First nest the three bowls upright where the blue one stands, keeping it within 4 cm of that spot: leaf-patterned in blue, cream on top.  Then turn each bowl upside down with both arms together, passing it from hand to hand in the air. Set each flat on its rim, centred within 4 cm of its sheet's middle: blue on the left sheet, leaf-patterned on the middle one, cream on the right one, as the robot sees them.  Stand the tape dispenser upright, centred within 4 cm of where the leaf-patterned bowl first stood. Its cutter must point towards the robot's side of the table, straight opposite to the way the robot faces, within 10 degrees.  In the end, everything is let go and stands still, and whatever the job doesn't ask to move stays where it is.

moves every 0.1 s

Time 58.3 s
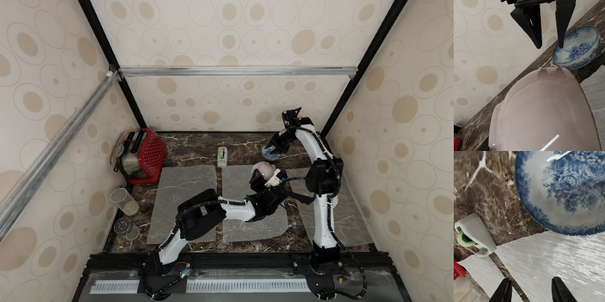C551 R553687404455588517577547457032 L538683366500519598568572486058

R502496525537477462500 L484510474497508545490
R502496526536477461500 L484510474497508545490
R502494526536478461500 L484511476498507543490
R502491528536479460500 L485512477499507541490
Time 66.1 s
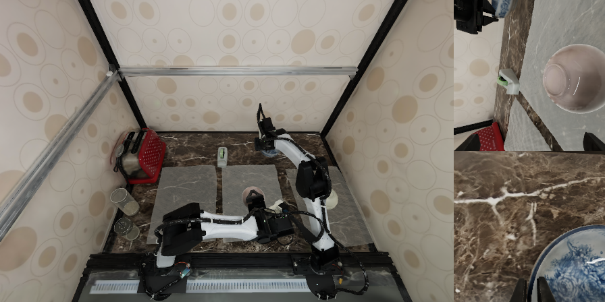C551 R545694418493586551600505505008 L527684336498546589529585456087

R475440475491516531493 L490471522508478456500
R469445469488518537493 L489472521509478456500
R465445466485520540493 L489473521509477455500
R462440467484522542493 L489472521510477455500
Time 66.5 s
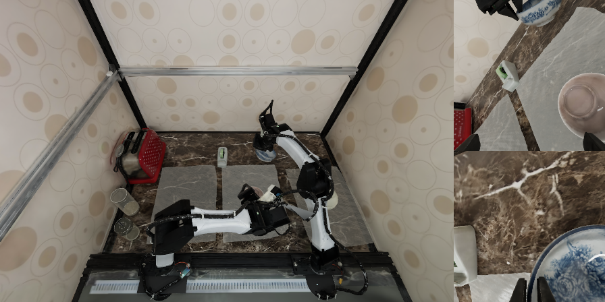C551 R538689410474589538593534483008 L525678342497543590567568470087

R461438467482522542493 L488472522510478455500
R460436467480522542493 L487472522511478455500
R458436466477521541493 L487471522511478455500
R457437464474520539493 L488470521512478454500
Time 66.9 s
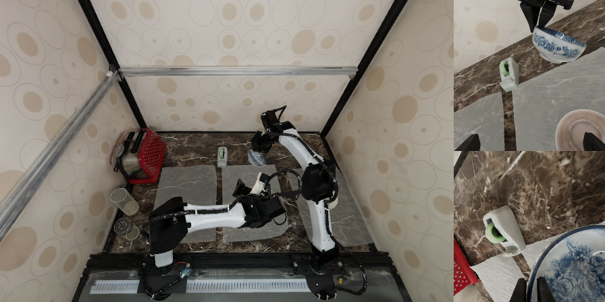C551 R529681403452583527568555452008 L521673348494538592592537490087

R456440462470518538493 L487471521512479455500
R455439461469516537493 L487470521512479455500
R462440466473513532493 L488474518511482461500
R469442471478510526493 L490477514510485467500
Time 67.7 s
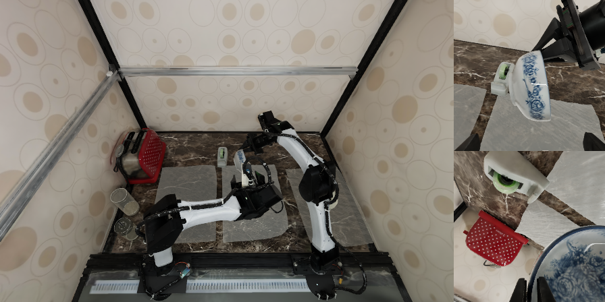C551 R516672392428569509533545417008 L518666355490532594598488514087

R493462490504498507494 L496488503504497495500
R494463491504498507494 L496488503504497496500
R495466492504498506494 L497489502503498497500
R495474494504499505493 L498493501502498498500
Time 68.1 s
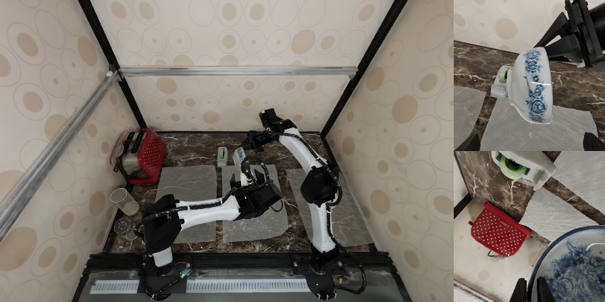C551 R515665391425565511531549419008 L517664356489530595598485516087

R497486497502499502494 L499496501
R498499500
R500506503
R501509503
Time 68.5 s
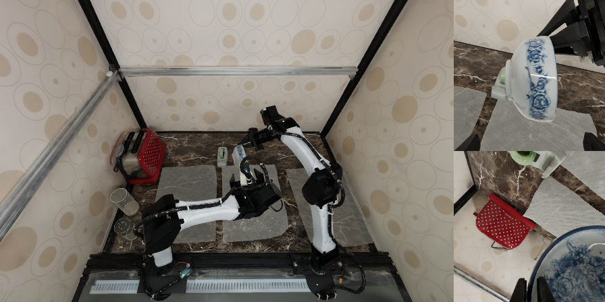C551 R514660390423563511530552420008 L517663356489529595597484517087

R501510503
R501510503
R501509503
R500509503 L500502500
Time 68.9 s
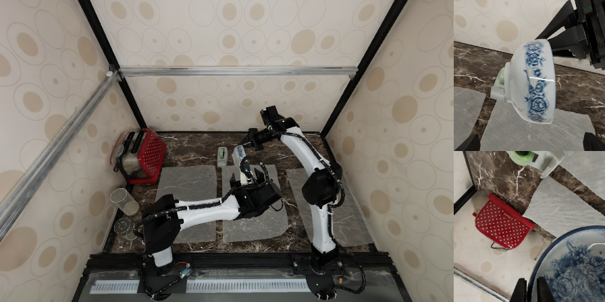C551 R514661389423563511531551420008 L517662356489529595597483517087

R500508503 L500502500
R501506502
R501503501
hold
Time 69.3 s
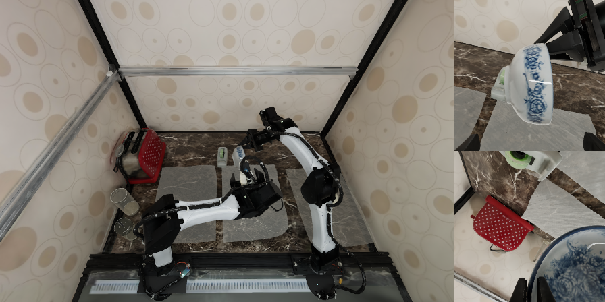C551 R514663390424564510531550419008 L517663356489529595597484517087

hold
hold
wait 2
L499503506
L497505512500499498500
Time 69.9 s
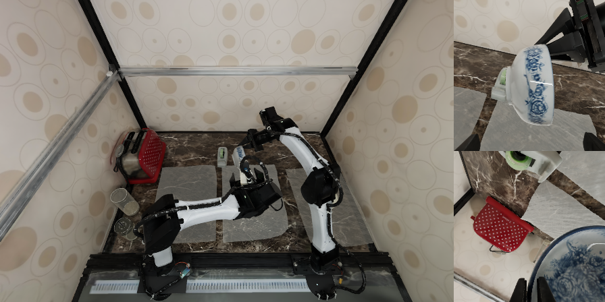C551 R514663390424564511531550419008 L516662357488529595597483518087

L496508522
L497513528
L499518530
L502521530498503501500
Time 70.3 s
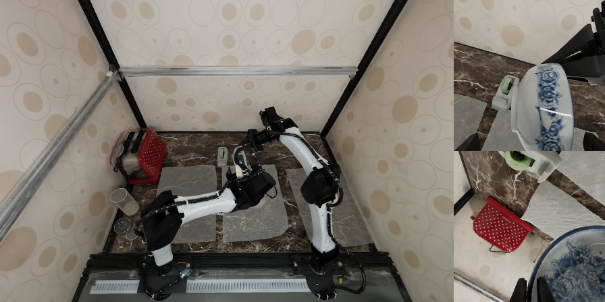C551 R514663390424564511531550419008 L513662365485528595596480521087

L506521527498504501500
L507521525498505501500
R500498500 L508517515498505501500
R500497500 L508513507498505501500
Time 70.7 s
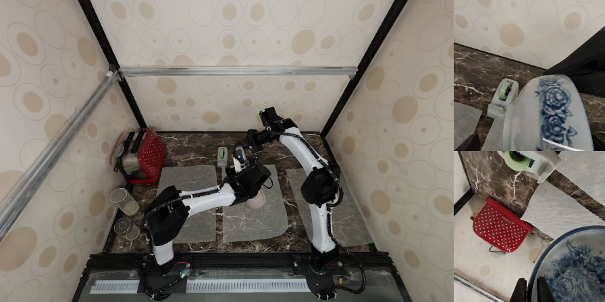C551 R514664390424564510531550419008 L512665374485529595596480521087

R500498500 L508512501498505502500
R500498500 L507512500498504502500
R500498500 L507513499498504502500
R500498500 L506513499498503502500
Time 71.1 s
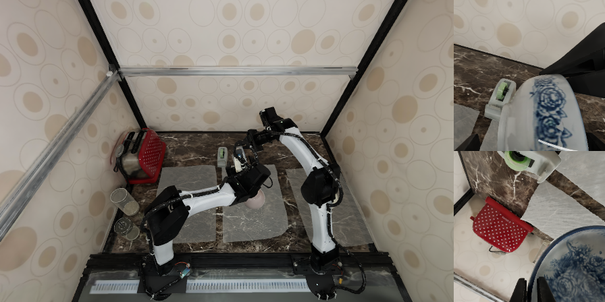C551 R514664390424564510531550419008 L513666374487529595596480520087

R500498500 L505512499498503502500
R500498500 L504509499
R500498500 L502504499500501500460
L501500500500500500460
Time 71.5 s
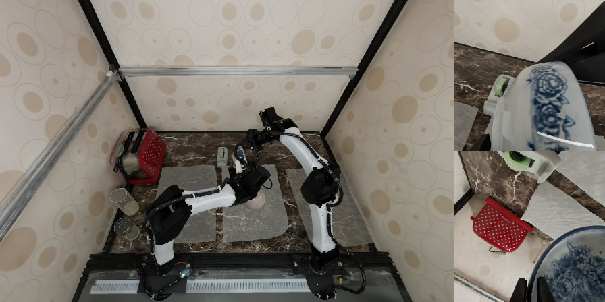C551 R514664390424564510531550419008 L514669374488530594597482518062

R500498500 L500499500500500500460
R500498500 L500499500500499500460
R500498500 L500499500500500500460
R500498500 L500499500500499500460
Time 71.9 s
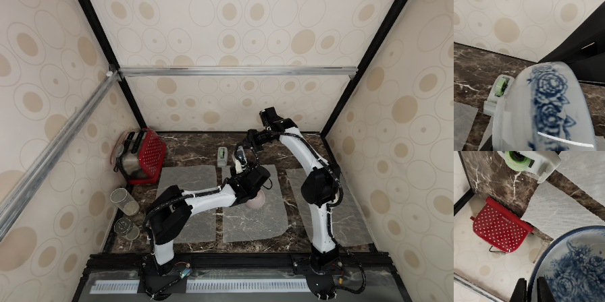C551 R514664390424564510531550419008 L514669374488530595597482518054

R500498500500500501526
R500498500500500501526
R500498500500500501519
L500492501502499497490
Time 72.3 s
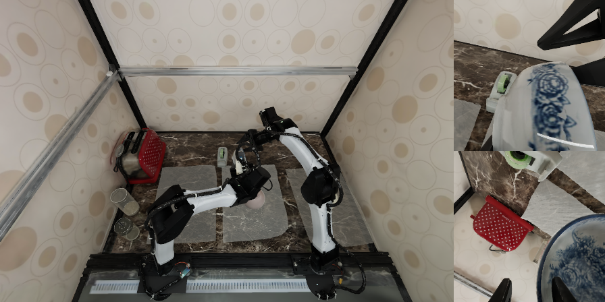C551 R514663390423564510531550419032 L514671374487532594597485518054

L500489501503499496490
L500489501503499497490
R513495501 L500490501503499497490
R526491503 L500490501503499497490
R546489498505499495500 L500490501503499497490
R563489492509498490500 L500490501502499497490
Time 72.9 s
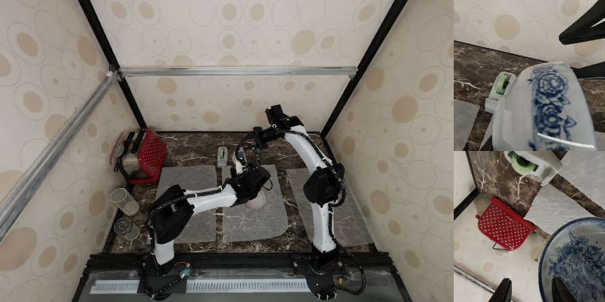C551 R521659392424563513530553421032 L514671374487532594597484518054

R570495478514494482500 L489495497499498505490
R571505469516492475500 L478501493497497513490
R569517461518488468500 L460510485491496526490
R570524458519487462500 L446518479487495537490
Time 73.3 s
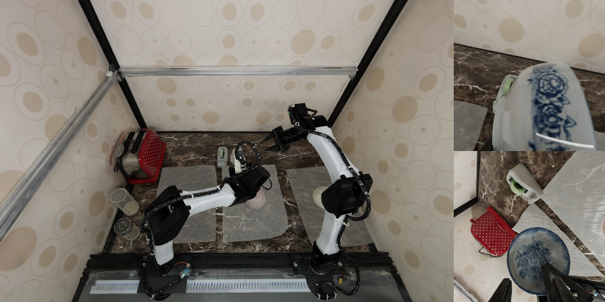C551 R542654382436573523545561435032 L510669372484532593598491520054

R572527457519484458500 L436527475482495546490
R575526458518483455500 L430533473480495551490
R577525460515481453500 L427534473478496553490
R578526459511480452500 L425532472477496554490
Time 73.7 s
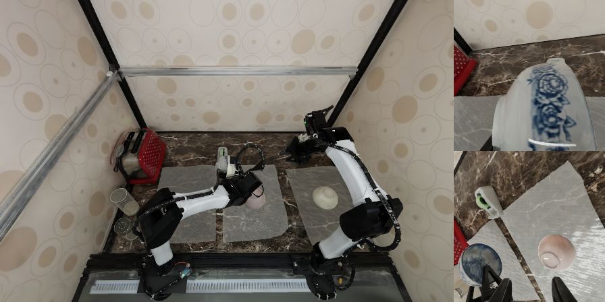C551 R562656368462586534575550457032 L493676366467537587592533521054

R579526458507479451500 L426527471476497554490
R580526457504479450500 L426524471476497554490
R568523464500482456500 L426523470475498554490
R556520471496484462500 L426522470474499554490
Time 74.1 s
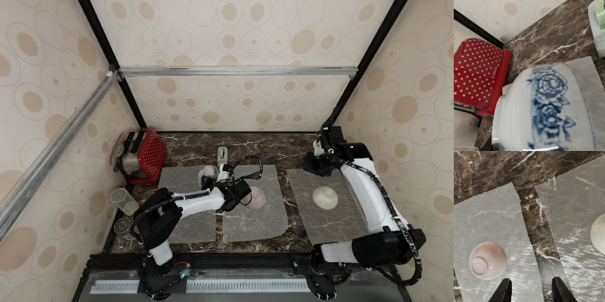C551 R582658356493591540595518475032 L475684360449536578569572512054

R537517483494489474500 L428520471474500552490
R524518490493494483500 L432519472474501550490
R515517493492497489500 L442521476477501544490
R510515494493499493500 L452524479480502538490
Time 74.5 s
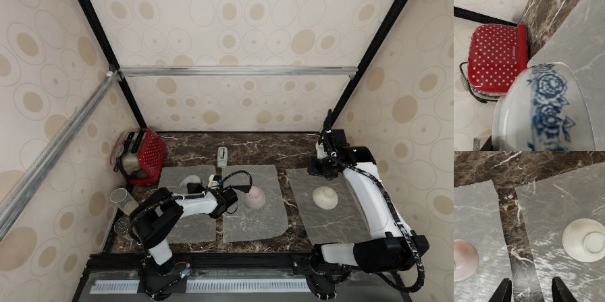C551 R587659354503592540598505483032 L457691353436530571538592495054

R509514494493500494500 L466528485485502530490
R508514494493501495500 L476533489489502524490
R507513495494501496500 L484535492492501518490
R504511497495501498500 L486533493494501514490
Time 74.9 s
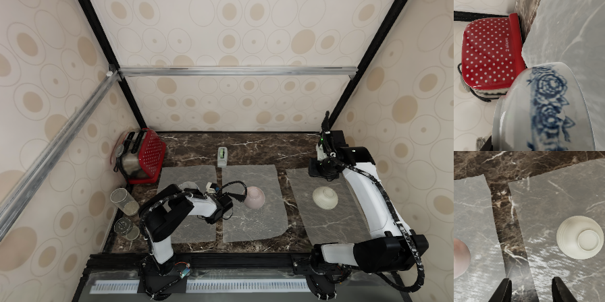C551 R589661353506593537598500483032 L453701351433527570525596487054

R502507499497500499500 L487520493496501512490
R501504500 L487510493496500511490
L487503492496500511490
L486502492495500512490
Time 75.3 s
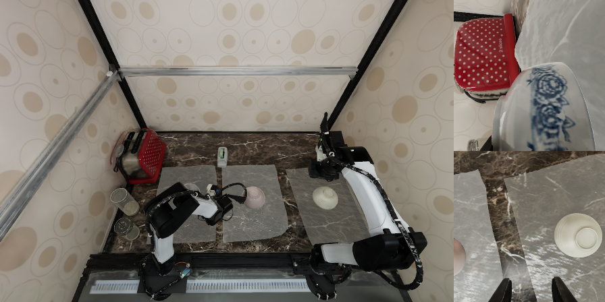C551 R589663352507593535598499482032 L453705352434527570526596487054

L486502492495500512490
L486502492495500512490
L485501493490501507517
L487500494485501499517
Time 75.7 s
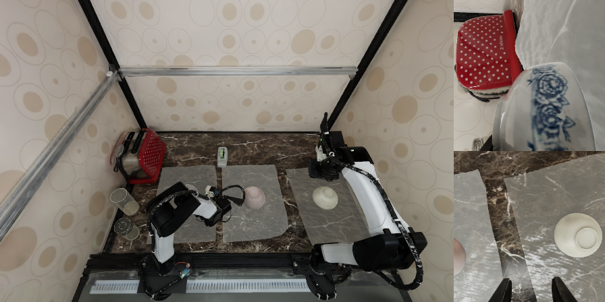C551 R589663352507593535598499482032 L450705350432525569519597484062

L492498498484501491516
L500499501483501484500
L511507491483502486500
L520512481484503489500
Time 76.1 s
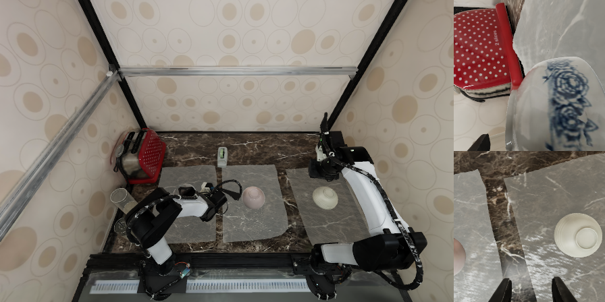C551 R589663352507593535598499482032 L448701350434536565527593476070

L529512473487502492500
L533510467490501493500
L530510462492498495500
L525508459493496496500
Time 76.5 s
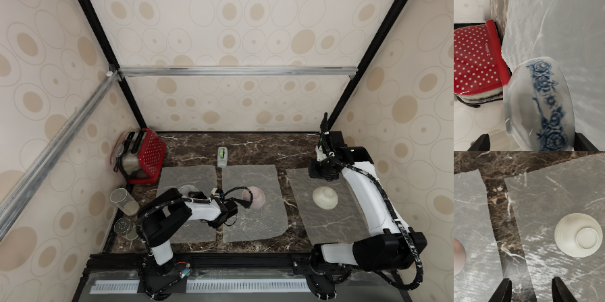C551 R589663352507593535598499483032 L461702344440541568528591470070

L512497466494494497500
L501487474494492497500
L495473480494492498500
L496462482493493498500
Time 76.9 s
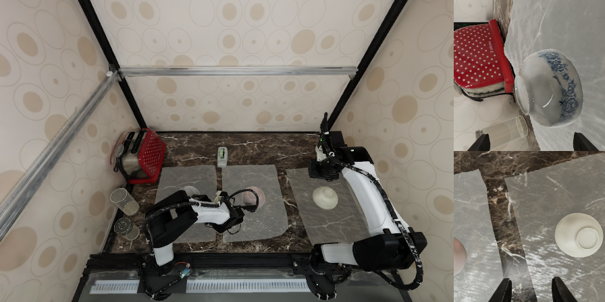C551 R589663352507593535598499483032 L465696339439541568530591471070

L496462483493494498500
L496469483493496499500
L493485483492496501500
L492495484491496501500
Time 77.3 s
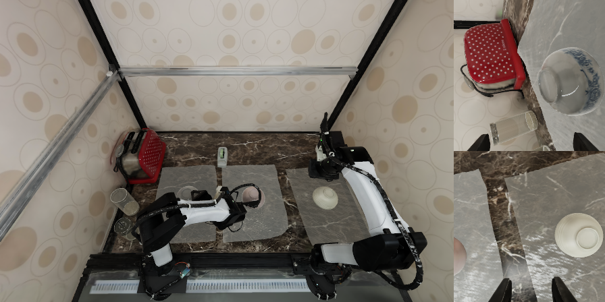C551 R589663352507593535598499483032 L465686339439541567530591472070

L494501486492496500500
L496502487493496498500
L497503488493496497500
L498503488493496497500
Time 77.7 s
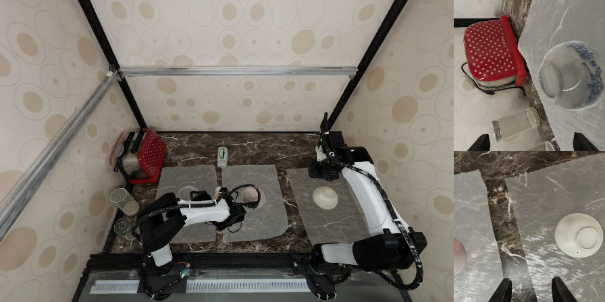C551 R589663352507593535598499483032 L464686338438542566529591470070

L498503490494497497500
L498502493496497498500
L498502495497498499500
L499502497
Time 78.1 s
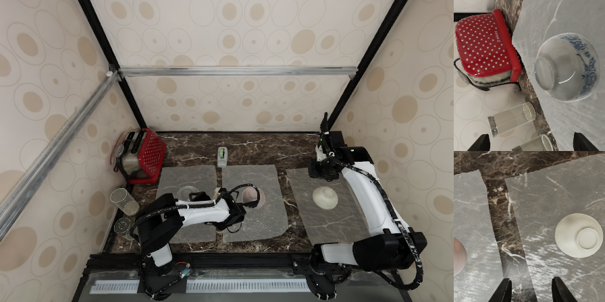C551 R589663352507593535598499483032 L464686335437546562532589467070

hold
hold
hold
hold
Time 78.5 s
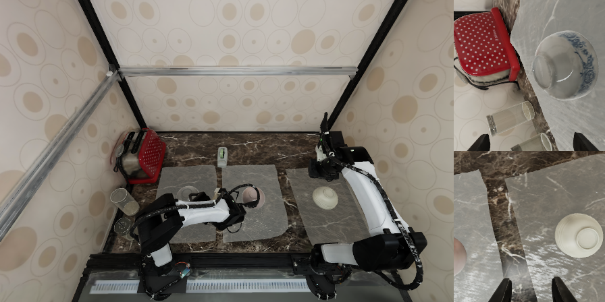C551 R589663352507593535598499483032 L464687335437547562532588466070

hold
hold
hold
hold
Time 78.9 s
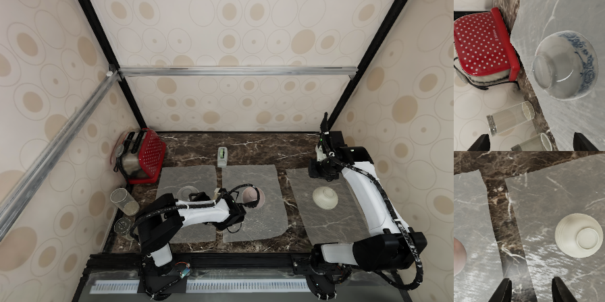C551 R589663352507593535598499483032 L464687335437547562532588466070

hold
hold
hold
hold
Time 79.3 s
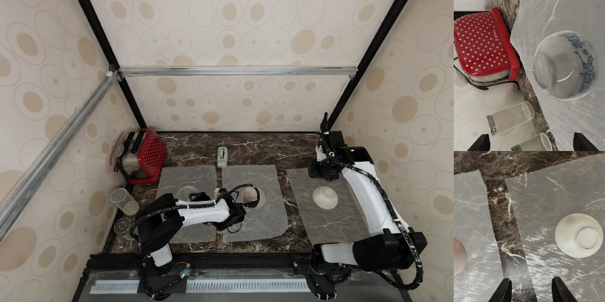C551 R589663352507593535598499483032 L464687335437547562532588466070

hold
hold
hold
hold
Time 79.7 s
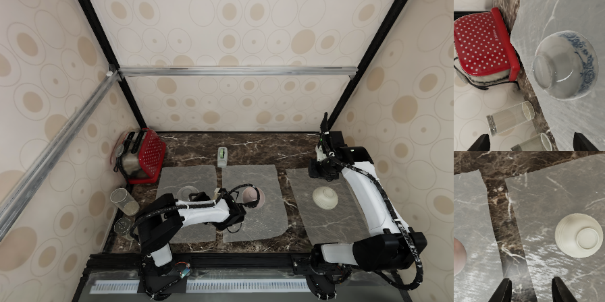C551 R589663352507593535598499483032 L464687335437547562532588466070

done
